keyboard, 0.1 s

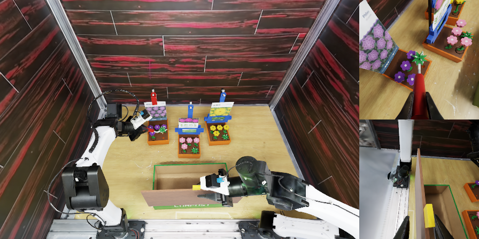R 68 596 188, -88 48 5, 0 -11 99, 33. L -170 711 517, 58 68 45, 50 15 -86, 18. Camera 914, 0 78 63, 100 0 0

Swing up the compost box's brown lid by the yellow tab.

R> s5 i1 q1 x1 L> l1 x14
